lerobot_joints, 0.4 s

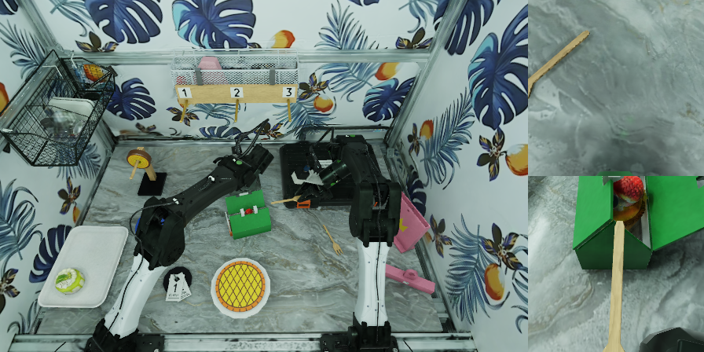R joints 1 135 120 -88 -46 -110, 417 -176 115, -18 73 -66, 97 25 1, 20. L joints -33 138 127 -56 -28 -47, 480 17 101, 55 15 -82, 25 -97 -1, 36. Camera -127 -58 898, 63 0 -78, -1 -100 0
{"right_j1.pos": 1.5, "right_j2.pos": 135.3, "right_j3.pos": 120.2, "right_j4.pos": -88.0, "right_j5.pos": -45.9, "right_j6.pos": -109.9, "right_grip.pos": 22, "left_j1.pos": -32.8, "left_j2.pos": 138.4, "left_j3.pos": 126.7, "left_j4.pos": -55.5, "left_j5.pos": -27.5, "left_j6.pos": -46.7, "left_grip.pos": 38}

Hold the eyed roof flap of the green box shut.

{"right_j1.pos": 1.5, "right_j2.pos": 135.2, "right_j3.pos": 120.2, "right_j4.pos": -88.0, "right_j5.pos": -45.9, "right_j6.pos": -109.9, "right_grip.pos": 10, "left_j1.pos": -32.9, "left_j2.pos": 138.3, "left_j3.pos": 127.1, "left_j4.pos": -55.3, "left_j5.pos": -27.6, "left_j6.pos": -46.6, "left_grip.pos": 38}
